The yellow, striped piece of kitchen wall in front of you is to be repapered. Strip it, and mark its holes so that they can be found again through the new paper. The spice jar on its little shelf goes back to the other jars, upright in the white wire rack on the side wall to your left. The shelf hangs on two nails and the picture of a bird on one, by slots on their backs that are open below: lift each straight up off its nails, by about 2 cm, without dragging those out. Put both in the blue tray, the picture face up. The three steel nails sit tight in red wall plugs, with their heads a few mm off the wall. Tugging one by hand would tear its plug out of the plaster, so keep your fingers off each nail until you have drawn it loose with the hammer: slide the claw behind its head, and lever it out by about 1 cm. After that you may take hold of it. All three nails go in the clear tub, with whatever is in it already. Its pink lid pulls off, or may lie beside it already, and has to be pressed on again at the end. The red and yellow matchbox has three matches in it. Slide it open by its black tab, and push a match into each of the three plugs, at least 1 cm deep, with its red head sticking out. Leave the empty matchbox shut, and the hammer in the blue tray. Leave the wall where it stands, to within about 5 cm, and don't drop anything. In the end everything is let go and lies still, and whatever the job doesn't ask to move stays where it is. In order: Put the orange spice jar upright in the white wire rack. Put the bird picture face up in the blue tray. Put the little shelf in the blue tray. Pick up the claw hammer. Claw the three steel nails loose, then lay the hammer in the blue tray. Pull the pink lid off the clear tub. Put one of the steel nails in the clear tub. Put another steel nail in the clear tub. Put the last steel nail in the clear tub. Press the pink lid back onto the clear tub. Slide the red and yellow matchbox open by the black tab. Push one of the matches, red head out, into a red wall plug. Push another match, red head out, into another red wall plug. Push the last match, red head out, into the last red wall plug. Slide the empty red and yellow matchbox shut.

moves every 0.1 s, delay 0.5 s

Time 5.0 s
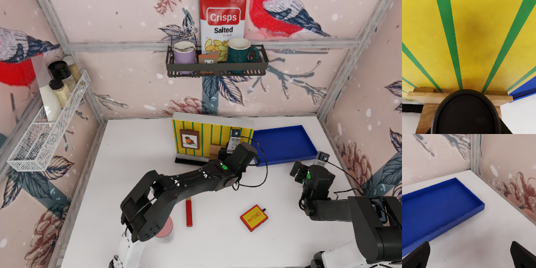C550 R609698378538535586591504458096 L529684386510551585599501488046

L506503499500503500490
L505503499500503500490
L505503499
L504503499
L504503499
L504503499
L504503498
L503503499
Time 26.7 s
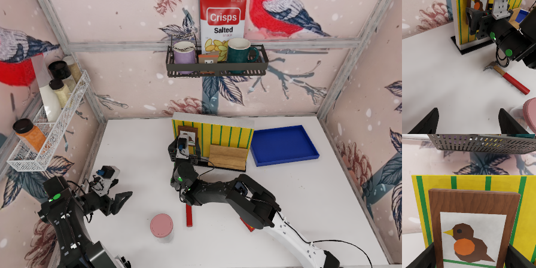C550 R487678398514486598599501486076 L435678343554551567578499438071

R500493497
R498491495501499502490
R495488493502498503490
R494486492502498503490
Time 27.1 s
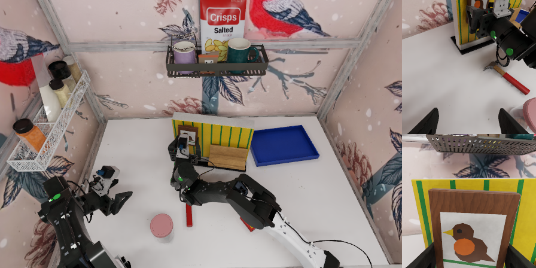C550 R487677398514486598599502486076 L435678343554551567578499438071

R495488477501498503490
R495491463
R514494452494500503490
R532495449487502503490
R557495460480504504490
R570493474476506506490
R577503481472506505490
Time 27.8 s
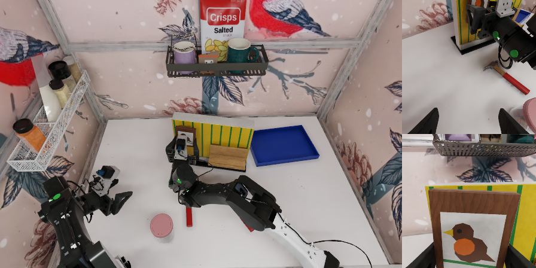C550 R484675394512485598599503489076 L435678343554551567578499438071

R579520482469505501490
R581538479464503496490
R584545475461502493490
R585544479460499493490
